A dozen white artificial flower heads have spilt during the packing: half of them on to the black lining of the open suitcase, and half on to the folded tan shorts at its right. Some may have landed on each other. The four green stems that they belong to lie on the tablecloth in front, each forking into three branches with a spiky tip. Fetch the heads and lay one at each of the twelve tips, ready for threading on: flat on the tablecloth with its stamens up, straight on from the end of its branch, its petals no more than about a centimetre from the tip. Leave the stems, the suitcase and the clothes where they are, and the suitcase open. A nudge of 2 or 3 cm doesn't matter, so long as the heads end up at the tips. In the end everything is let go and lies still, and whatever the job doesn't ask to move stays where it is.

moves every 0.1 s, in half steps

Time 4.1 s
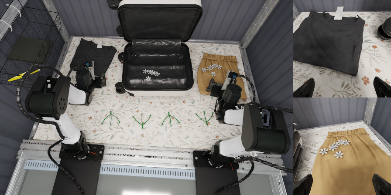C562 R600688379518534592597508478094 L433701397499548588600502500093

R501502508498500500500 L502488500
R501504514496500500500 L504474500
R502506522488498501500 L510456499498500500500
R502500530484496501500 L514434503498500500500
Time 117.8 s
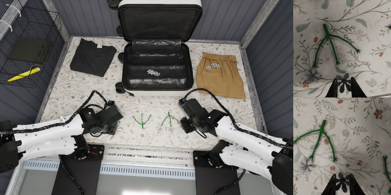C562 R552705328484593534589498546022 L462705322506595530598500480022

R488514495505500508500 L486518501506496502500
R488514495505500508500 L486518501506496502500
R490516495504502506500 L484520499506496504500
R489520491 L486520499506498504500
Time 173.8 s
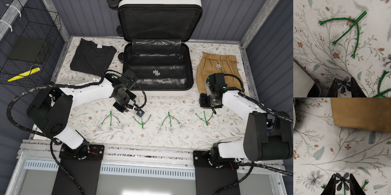C562 R580705354501595531600501496022 L486702345523597503438517424022

R500514496 L495530482496506500500
R500516496 L493532480496506500500
R500514498 L493526482496506500500
R500510500 L493520482496506500500
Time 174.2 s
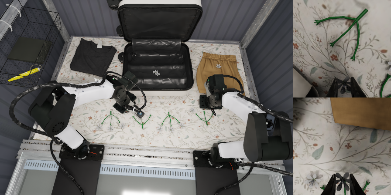C562 R580706353501595531600501496022 L485705345523597502437517424022

R500508500 L495514482
R500508500 L493514480
R500508498 L493514480
R500508498 L493514480496504500500
R502508498 L491514481496504500500
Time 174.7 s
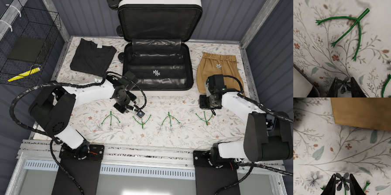C562 R580706354501595531600501496022 L486705345524597503437518424022

R502508498 L490514479496504500500
R502508498 L490514479494504500500
R502508498 L493512480496504500500
R502508498 L493510480496504500500
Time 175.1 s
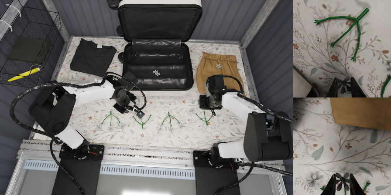C562 R580707353501595531600500496022 L486705345524597503437518424022

R500506500 L493510480496504500500
L493510480496504500500
L493512480496504500500
L493512480496504500500
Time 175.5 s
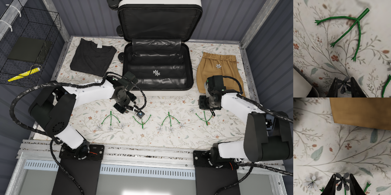C562 R580707354502595532600500495022 L486705345524597503437518424022

L491510481496504500500
L491510481494504502500
L491512481494504502500
L491510481494504502500
L491510481494504502500
L491510481494504502500
L491510481494504502500
L491510481494504500500
L491510481496504500500
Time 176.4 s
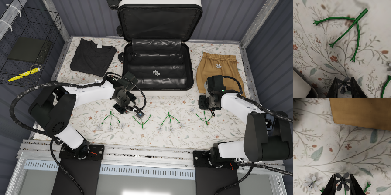C562 R580707354502595532600500495022 L485706344524597502437517424022

L493508484
L495504488
L497502492
L497502492
R502504504502500500500 L506504494
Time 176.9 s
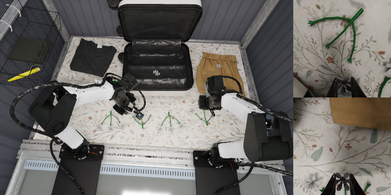C562 R580707354502595533600500495022 L485707344523597501437516424022

R505508508 L512508497502502498500
R507514508 L512514497
R506518506 L508520497
R504522502 L502522498
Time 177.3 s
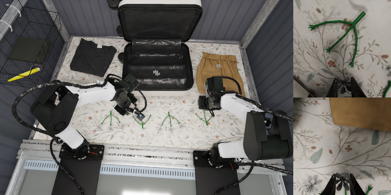C562 R580709354502594533600500495022 L486708343524597501435517426022

R504520500 L500522496
R504518502 L498520496
R504516502 L498518496498498500500
R504514502 L498516494
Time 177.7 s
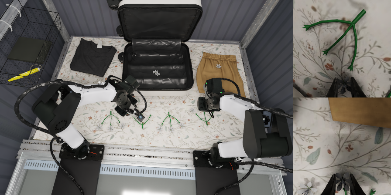C562 R580711354502594533600500495022 L486711343524597501435517426022

R504512500498500500500 L498514494
R504508500498500500514 L498510494498498500514
R504508500498500500512 L498508494498498500513
R504506500498500500507 L498508494498498500508
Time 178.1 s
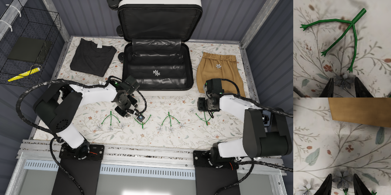C562 R580712354502594534600500495034 L486711343523597501435516426034

R504506500 L498506496
R504506500 L498506496
R504506500 L498506496
R504500500 L498490496
R504494500 L498474496
R504484502 L498448496498492498500
R504474502 L502420502500486496500
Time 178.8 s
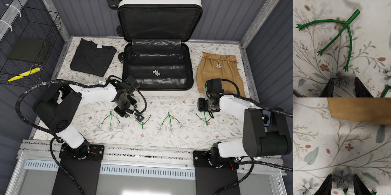C562 R580712353502595532600500495034 L485709342522598499436514425034

R507462514 L509396509499472490500
R510452525 L507392510495460488500
R515450539 L505400508489452489500
R517454543 L503408508487446489500
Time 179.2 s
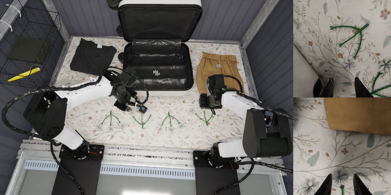C562 R582707357503594533600499494034 L488695344527596503449516415034

R520460549 L503414514487442489500
R522468553 L503416518487440489500
R526474556494496502500 L506420526487440487500
R526472560496496504500 L510424531489440487500
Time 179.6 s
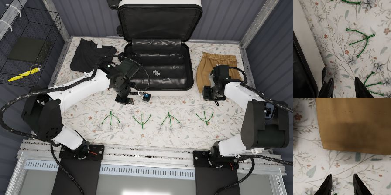C562 R586702366504594533600498492034 L490683348530595505474513404034

R525474564496494504500 L513434537489440487500
R525474564496494504500 L517444539487440487500
R525478564496494504500 L517458547487438487500
R525480564496494504500 L520466551487438487500
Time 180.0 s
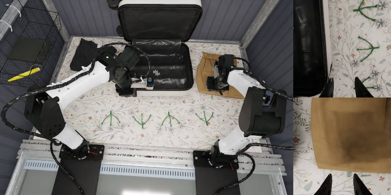C562 R591699377504594533600499493034 L493676354533594509502509400034

R525482564496494504500 L522472557489438487500
R525482566496494504500 L525476562489440487500
R527484566498496504500 L525482566491440487500
R527486564498496504500 L525486568493438486500
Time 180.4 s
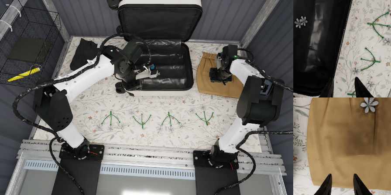C562 R596697388504594533600499493034 L497675361534593511529501404034

R527490562496496504500 L525492570495438484500
R527492562496496504500 L528492576497438484500
R524494560496496506500 L526496582499436486500
R524496554496496506500 L528498586501436486500
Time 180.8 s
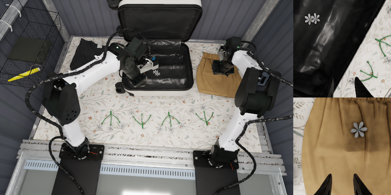C562 R601697399503595532600499493034 L501677368534593514553493416034

R522498549496496506500 L526502586501436486500
R519500545496496504500 L526504588503436486500
R517504541496496504500 L527508590503436486500
R515504539496496504500 L529512594503436486500
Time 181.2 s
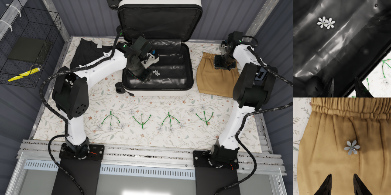C562 R605698408503595532600499493034 L506682377533593518574487434034

R514506533496496506500 L529518598503436486500
R514506531496496506500 L531522602503436486500
R512508525496496506500 L529526602505442488500
R510508523498496504500 L529530600507448487500
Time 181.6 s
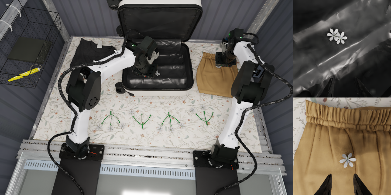C562 R607699413503595532600499493034 L511690387531592522588481456034

R505506514498496504500 L520518585509460489500
R505506514498496504500 L516516577510472493500
R505504514 L513510573512482495500
R507504516 L515508571514488495500
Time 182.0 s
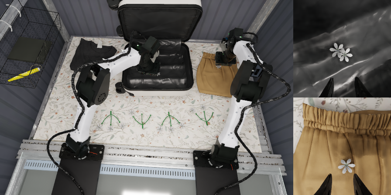C562 R608700415503595531600499494034 L515696395530592525592479467034

R505504510 L508506556512490497500
R503504508 L505504548512492497500
R502504506 L505500548512492497500
R503504508 L505498548514494497500
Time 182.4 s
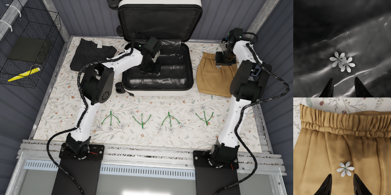C562 R609701416503595531600499494034 L517700398530592525592479468034

R503504508 L503498548514494497500
R503502508 L501496544512494499500
R503502508 L503494542512494499500
R503502508 L503496542512494499500
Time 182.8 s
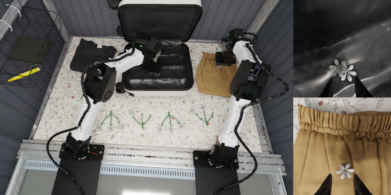C562 R609702417503595531600499494034 L518702401530592525592478468034

R503502508 L499498536512494499500
R502502506 L496496534512494499500
R500500506 L496490532512494499500
R500498506 L496488532512494499500
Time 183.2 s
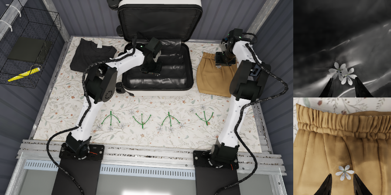C562 R609703417503595530600499494034 L518703401530592526592478468034

R500498506 L494488531512494499500
R500498506 L494488531512494499500
R500498506 L494488531512494499500
R500498506 L494488531510494499500
L494488529510494499500
L494490527510494499500
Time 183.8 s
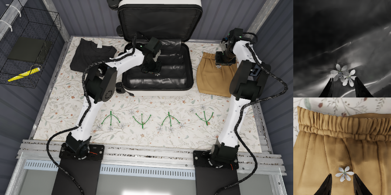C562 R609703418502595531600500494034 L518703402530591527592479468034

L498490522508496499500
L499490520508496499500
L497490518508496499500
L497490520508496499500
